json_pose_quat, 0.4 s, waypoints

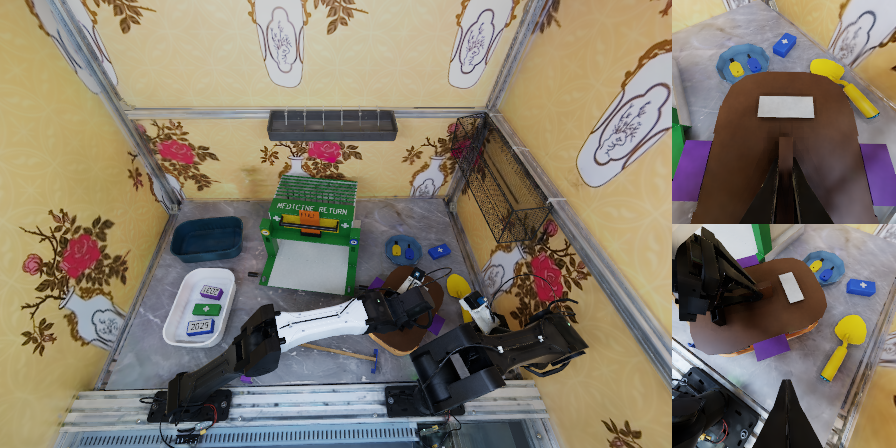R 136 -404 157, 56 36 -75, 54 -84 1, 0. L 230 -277 116, 55 -44 -71, -62 -78 0, 12. Camera -130 -64 895, 64 -2 -77, -2 -100 1
{"right": {"position": [0.136, -0.404, 0.157], "rotation": [0.098, -0.897, -0.266, -0.340], "gripper": 0.000}, "left": {"position": [0.230, -0.277, 0.116], "rotation": [0.126, 0.874, -0.304, 0.357], "gripper": 0.012}}

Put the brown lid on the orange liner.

{"left": {"position": [0.230, -0.277, 0.119], "rotation": [0.118, 0.874, -0.306, 0.358], "gripper": 0.000}}
